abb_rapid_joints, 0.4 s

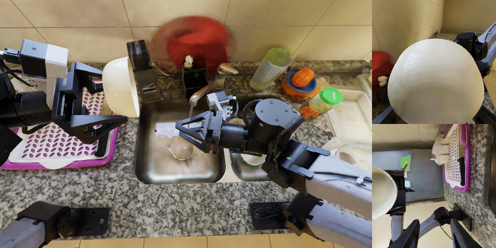R joints 39 65 26 27 -35 84, 201 -13 350, 25 95 -18, -7 -16 -98, 42. L joints -12 55 42 0 65 9, 226 109 448, 21 -97 -12, -97 -22 6, 90. Camera 51 -11 710, 42 -2 -91, -3 -100 1
T_ROB_R: MoveAbsJ [39.2,65.4,25.9,27.3,-35.1,83.6], vmax, fine, tool0;
T_ROB_R: g_MoveTo 41.5;
T_ROB_L: MoveAbsJ [-12.1,54.8,41.8,-0.4,65.2,9.4], vmax, fine, tool0;
T_ROB_L: g_MoveTo 90.5;

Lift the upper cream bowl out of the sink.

T_ROB_R: MoveAbsJ [40.3,68.9,25.6,16.4,-28.2,73.2], vmax, fine, tool0;
T_ROB_R: g_MoveTo 41.2;
T_ROB_L: MoveAbsJ [-7.2,65.8,50.1,-29.8,57.7,30.8], vmax, fine, tool0;
T_ROB_L: g_MoveTo 71.6;
